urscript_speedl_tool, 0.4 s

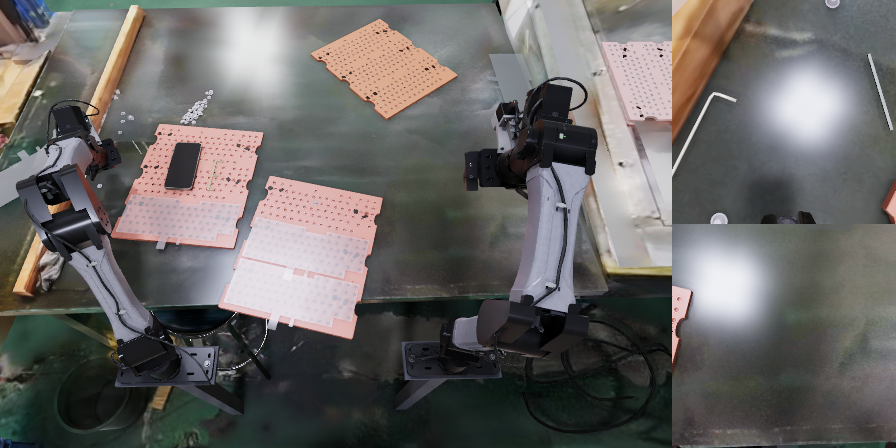R 302 626 475, 0 88 47, 100 0 1, 92. L -608 861 698, -26 81 52, 90 1 44, 11. Camera 932, 1 86 51, 100 -1 0

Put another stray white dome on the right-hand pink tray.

speedl(in_tool([0.000, 0.000, 0.000, 0.00, 0.00, 0.00]), a=5) # right
rq_move(0) # right
speedl(in_tool([-0.022, 0.106, -0.054, -0.12, -0.02, 0.17]), a=5) # left
rq_move(234) # left
